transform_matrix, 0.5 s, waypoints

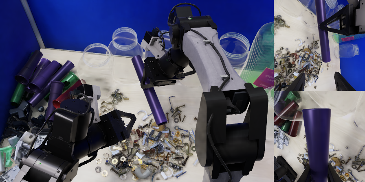R 358 15 146, -2 49 -87, 49 -75 -44, 27. L 220 59 176, 69 -50 -53, 6 -69 72, 53. Camera -86 -17 811, 53 8 -85, 14 -99 0
right matrix: 0.872 0.489 -0.023 0.358 0.435 -0.752 0.494 0.015 0.224 -0.441 -0.869 0.146; gripper: 0.027
left matrix: 0.725 0.057 0.686 0.220 0.527 -0.687 -0.500 0.059 0.443 0.724 -0.528 0.176; gripper: 0.053

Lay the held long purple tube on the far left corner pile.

right matrix: 0.915 0.401 -0.048 0.340 0.348 -0.725 0.595 0.034 0.204 -0.561 -0.803 0.182; gripper: 0.000
left matrix: 0.685 0.067 0.726 0.221 0.585 -0.644 -0.493 0.051 0.435 0.762 -0.480 0.189; gripper: 0.052
